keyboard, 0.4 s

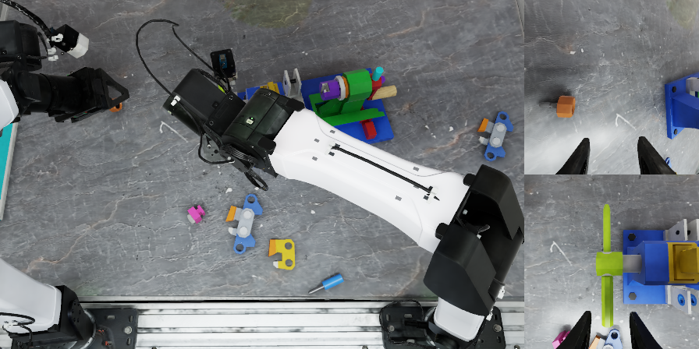R -38 666 303, -10 86 50, 98 -1 21, 36. L -257 724 387, 49 79 37, 84 -54 4, 45. Camera 815, 1 95 32, 100 -1 0

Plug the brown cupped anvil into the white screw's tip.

L> a5 f4 w8 k11 q12 l1
